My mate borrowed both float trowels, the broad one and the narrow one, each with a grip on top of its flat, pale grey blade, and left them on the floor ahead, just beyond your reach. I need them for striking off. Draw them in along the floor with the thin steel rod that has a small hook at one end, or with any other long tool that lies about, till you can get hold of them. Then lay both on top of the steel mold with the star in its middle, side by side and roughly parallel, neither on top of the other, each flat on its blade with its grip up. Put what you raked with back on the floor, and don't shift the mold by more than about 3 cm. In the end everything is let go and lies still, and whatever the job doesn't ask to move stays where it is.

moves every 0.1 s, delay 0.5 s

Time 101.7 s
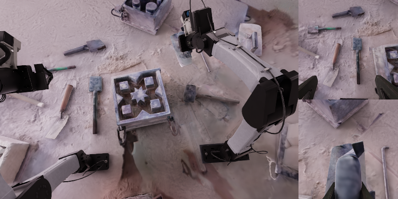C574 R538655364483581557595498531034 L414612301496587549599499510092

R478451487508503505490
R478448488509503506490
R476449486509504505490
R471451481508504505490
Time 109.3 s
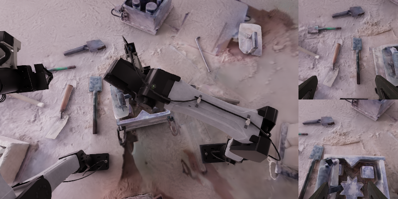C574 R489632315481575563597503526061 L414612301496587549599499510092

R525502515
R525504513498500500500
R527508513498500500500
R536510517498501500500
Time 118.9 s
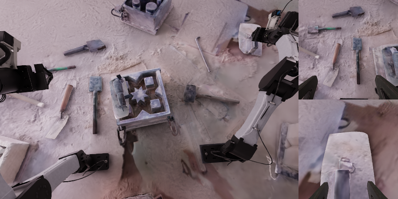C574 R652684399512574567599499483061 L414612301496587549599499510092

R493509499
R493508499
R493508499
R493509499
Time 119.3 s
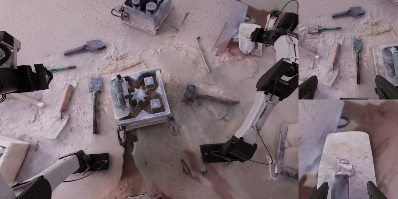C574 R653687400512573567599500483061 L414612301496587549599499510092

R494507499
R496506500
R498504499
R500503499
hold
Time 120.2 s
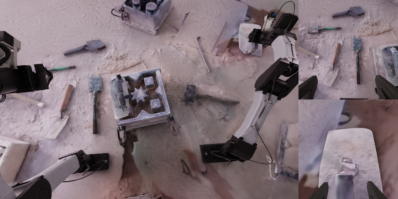C574 R651689400512575565598500482061 L414612301496587549599499510092

R500501499500500500460
R502501498500500500474
R501501498500500500475
R501501499500500500475
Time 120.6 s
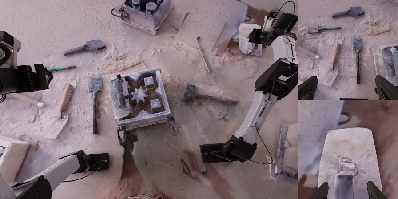C574 R651689400512575565598500482040 L414612301496587549599499510092

R501484500502500498490
R501466502505500497490
R493453498506500497490
R486440494507499497490
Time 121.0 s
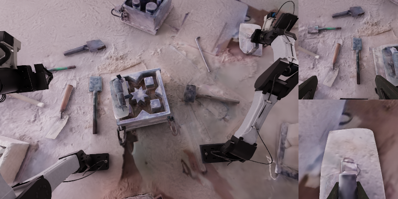C574 R651689400511575565599500483026 L414612301496587549599499510092

R478435489507498497490
R471431490508497496490
R477432499510497495490
R476429501512497495490
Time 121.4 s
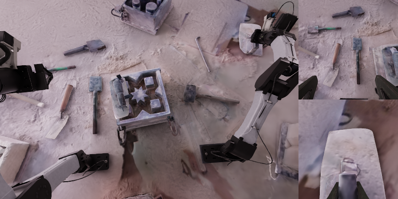C574 R651689399512575565598500482026 L414612301496587549599499510092

R475426499513497495490
R483427501512499496490
R493427510514499495490
R489427507514499495490
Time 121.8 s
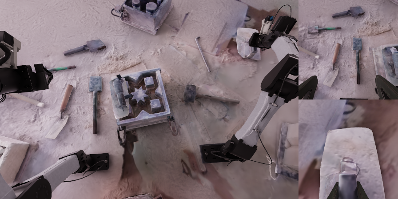C574 R643687391510579561599500483026 L414612301496587549599499510092

R479428497513499496490
R481431499512499496490
R487430508514498496490
R484429506514498496490
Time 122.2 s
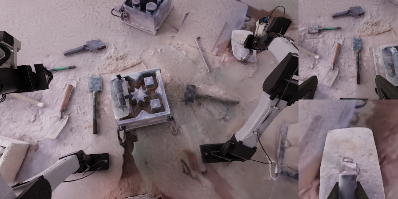C574 R636684388509579561599500485026 L414612301496587549599499510092

R477430496513498497490
R470429491512498497490
R477431500514498497490
R486435507514499497490
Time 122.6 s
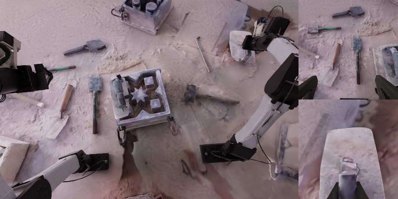C574 R630680384509580560599499486026 L414612301496587549599499510092

R485437503513499497490
R477438494512499497490
R469435489512498497490
R473435496513498498490
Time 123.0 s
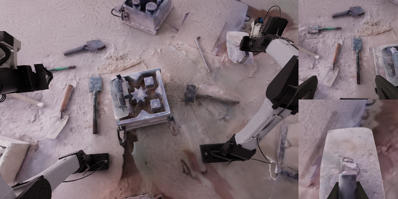C574 R622675378508580559599499488026 L414612301496587549599499510092

R473435496513498498490
R473439492511499499490
R469441486510499499490
R476445492511499499490
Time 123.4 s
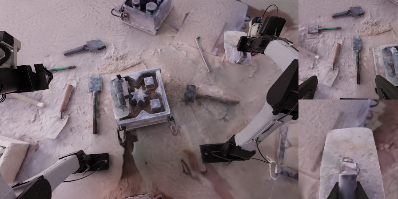C574 R615672373508580559599498489026 L414612301496587549599499510092

R475444492511499499490
R474444489510500499490
R469444484510500499490
R476447491511500499490
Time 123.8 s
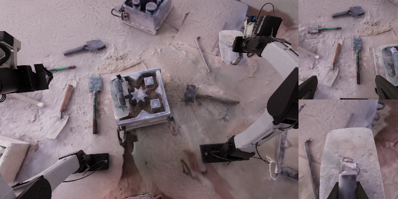C574 R606665368506580560600498492026 L414612301496587549599499510092

R476447491511500500490
R475449488510500500490
R471449482509500499490
R476451489510500500490
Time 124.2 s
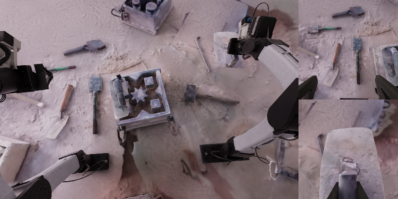C574 R596661363505580559600498494026 L414612301496587549599499510092

R476450490511500500490
R475451487511501500490
R471451482510501500490
R477454488510501501490
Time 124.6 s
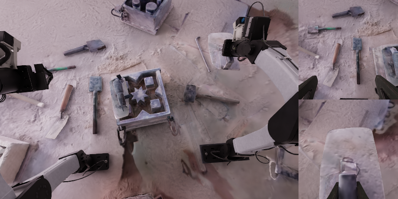C574 R587656357504581559600498497026 L414612301496587549599499510092

R478454488510501501490
R477455486510502501490
R472453483510501501490
R478453489511501502490
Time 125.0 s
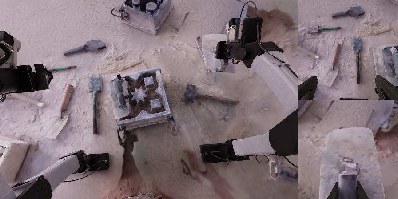C574 R577651351502581559600497500026 L414612301496587549599499510092

R478455488511502502490
R476456487511502502490
R470454484512502502490
R478455491512502503490
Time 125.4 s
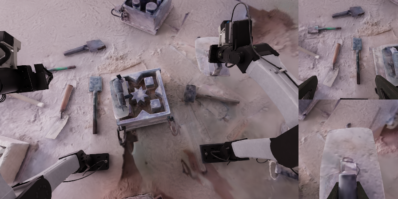C574 R567648345501582557600497502026 L414612301496587549599499510092

R479456491512502504490
R476457489512502503490
R471456486513502503490
R476456492513502505490
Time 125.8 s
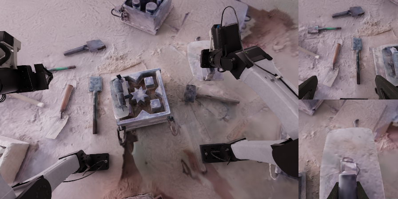C574 R557646337501583556600495506026 L414612301496587549599499510092

R478457493513502506490
R476458491513502505490
R471459487513502505490
R475459492513502506490
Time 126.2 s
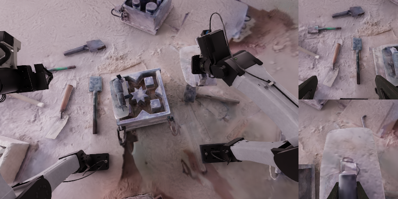C574 R548646331500584555599494509026 L414612301496587549599499510092

R476460493512503506490
R474461492512503506490
R467463490512502506490
R473466496511502506490
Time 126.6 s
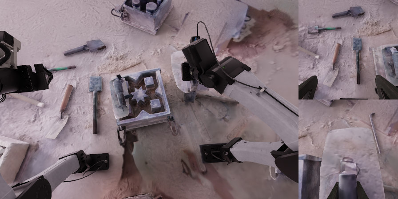C574 R538646324499583555599493512026 L414612301496587549599499510092

R473470496510503505490
R471472493509503504490
R465471490510502505490
R471470495510502506490
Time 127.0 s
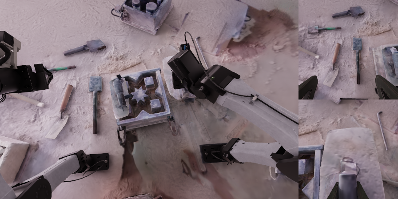C574 R529644317496582557599494516026 L414612301496587549599499510092

R472471496510502507490
R470472494509502506490
R467473492509502505490
R468479493509502506490
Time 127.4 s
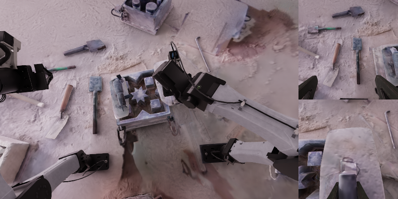C574 R520646310495582556598493519026 L414612301496587549599499510092

R475483498509503507490
R483482503509503507490
R487485506508503506490
R491489506508503505490
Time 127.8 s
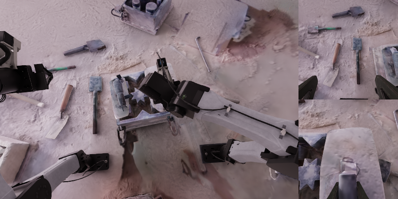C574 R510647304493582556597493522026 L414612301496587549599499510092

R494491507508502504490
R498493506507502503490
R499494506506502502490
R500495504505502502490
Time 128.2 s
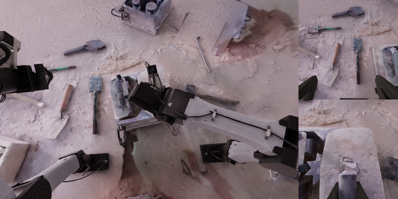C574 R505649301492582557597495522026 L414612301496587549599499510092

R500497504504502502490
R500500503504502502490
R500500503503501501490
hold
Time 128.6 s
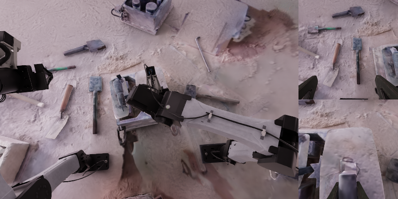C574 R503650302490579560598496521026 L414612301496587549599499510092

hold
hold
hold
R501499500501501501537
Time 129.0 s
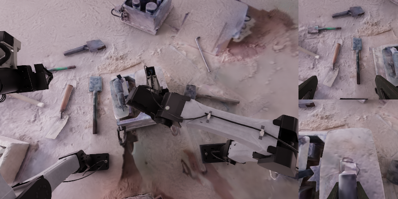C574 R503651303490578562598497520026 L414612301496587549599499510092

R501499500501501501537
R501498500501501500527
R500495501
R500490501501500502500
R500486500502500504500
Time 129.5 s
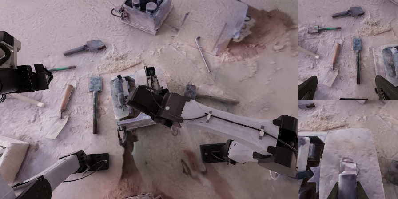C574 R503651303490577563598497520034 L414612301496587549599499510092

R502475499503500507500
R504465498504500509500
R509456497505500511500
R513453497505500512500
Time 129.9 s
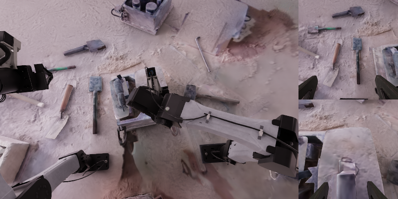C574 R503652303491577563598496519061 L414612301496587549599499510092

R523456497505499509500
R533461497504499505500
R540472497502499499500
R544480500501499496500
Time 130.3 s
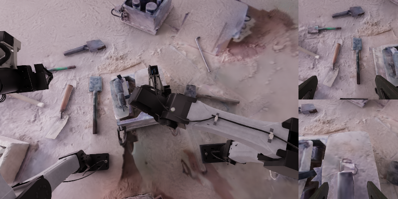C574 R504644303485574565598503519061 L414612301496587549599499510092

R540487501500498495500
R539489500500497494500
R539489499499496493500
R538490498499496493500
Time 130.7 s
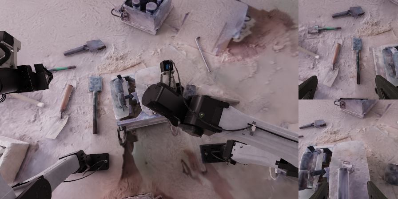C574 R512630301478569569597512519061 L414612301496587549599499510092

R526493498499496495500
R521496497499496495500
R520499498498496495500
R520499498498496495500
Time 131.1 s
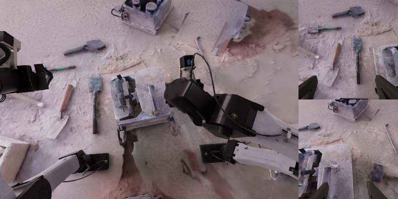C574 R526625302482569570598507518061 L414612301496587549599499510092

R518497498499496496500
R514499497499496496500
R512500497498497496500
R511501497498497497500
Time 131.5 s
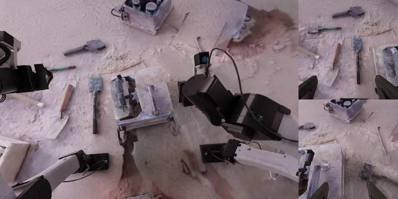C574 R534622302484569570598504519061 L414612301496587549599499510092

R511500498498497497500
R511499498498497498500
R510499498498498498500
R507500497498497498500
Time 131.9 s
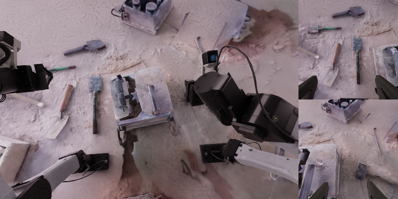C574 R538620301485569571598501520061 L414612301496587549599499510092

R504500497498497498500
R503500498499498499500
R502500498
R502500498
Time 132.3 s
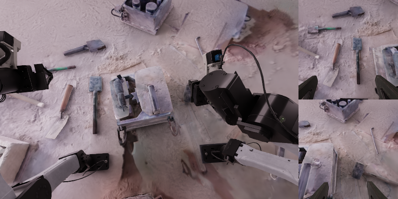C574 R541620302486570570598500520061 L414612301496587549599499510092

R502500498
R502500499
R502501499
hold
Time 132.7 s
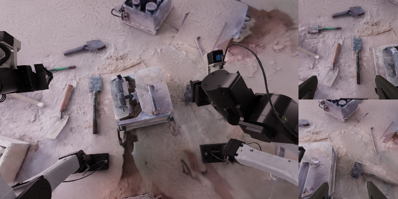C574 R542620301486570570598499521061 L414612301496587549599499510092

hold
hold
hold
hold
hold
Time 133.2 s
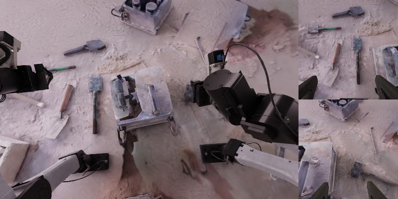C574 R542619301485570570598499522061 L414612301496587549599499510092

hold
hold
hold
hold
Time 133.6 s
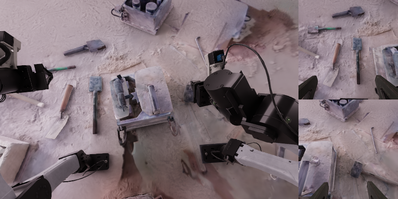C574 R542619301485570569598499522061 L414612301496587549599499510092

hold
hold
hold
hold
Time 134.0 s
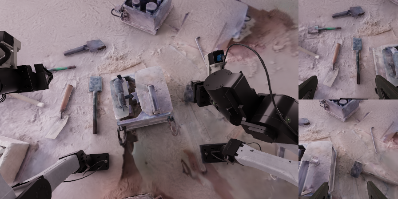C574 R542620301485570569598499522061 L414612301496587549599499510092

hold
hold
hold
hold
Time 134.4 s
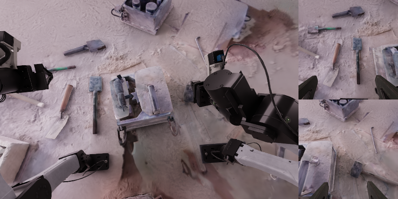C574 R542620301485570569598499522061 L414612301496587549599499510092

done
